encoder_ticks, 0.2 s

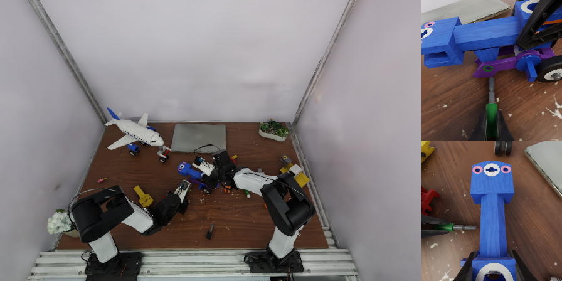R joints 32 100 54 -3 -21 -23, 333 -25 74, 33 63 -71, 89 -45 1, 36. L joints -53 102 21 48 -23 -5, 277 55 25, 79 -37 -48, -49 -86 -13, 12. Camera -120 -53 896, 63 -1 -78, -1 -100 1
2407,3185,2662,2013,1804,1791,36,1450,3211,2289,2597,1783,1988,12

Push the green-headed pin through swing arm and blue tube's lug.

2407,3185,2662,2013,1804,1791,21,1452,3204,2289,2614,1777,1992,0
